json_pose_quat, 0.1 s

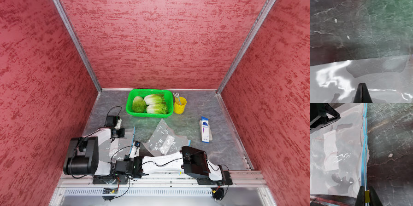R 102 195 72, 54 30 -78, -5 -92 -39, 7. L 282 293 19, 38 -12 -92, 3 -99 14, 0. Camera -120 49 882, 63 0 -78, 0 -100 1
{"right": {"position": [0.102, 0.195, 0.072], "rotation": [0.183, -0.941, 0.080, -0.274], "gripper": 0.007}, "left": {"position": [0.282, 0.293, 0.019], "rotation": [0.066, 0.978, 0.026, 0.195], "gripper": 0.000}}

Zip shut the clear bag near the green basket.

{"right": {"position": [0.088, 0.195, 0.082], "rotation": [0.187, -0.945, 0.057, -0.261], "gripper": 0.000}, "left": {"position": [0.271, 0.292, 0.009], "rotation": [0.065, 0.982, 0.023, 0.175]}}
